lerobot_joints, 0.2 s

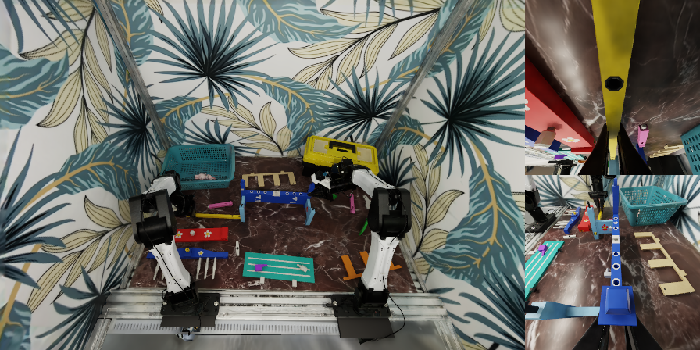R joints -1 123 93 -56 -59 -86, 418 -161 119, 4 86 -51, 100 -4 1, 18. L joints 17 115 79 -58 14 -71, 346 365 34, 0 -25 -97, 100 -3 1, 12. Camera -114 68 893, 63 -1 -78, 0 -100 2
{"right_j1.pos": -0.7, "right_j2.pos": 122.6, "right_j3.pos": 93.4, "right_j4.pos": -56.3, "right_j5.pos": -59.2, "right_j6.pos": -86.1, "right_grip.pos": 19, "left_j1.pos": 16.7, "left_j2.pos": 114.8, "left_j3.pos": 79.3, "left_j4.pos": -58.2, "left_j5.pos": 14.2, "left_j6.pos": -71.3, "left_grip.pos": 13}

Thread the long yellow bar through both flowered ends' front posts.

{"right_j1.pos": -0.7, "right_j2.pos": 122.6, "right_j3.pos": 93.4, "right_j4.pos": -56.3, "right_j5.pos": -59.2, "right_j6.pos": -86.1, "right_grip.pos": 0, "left_j1.pos": 16.8, "left_j2.pos": 114.2, "left_j3.pos": 79.0, "left_j4.pos": -58.0, "left_j5.pos": 14.0, "left_j6.pos": -71.6, "left_grip.pos": 0}
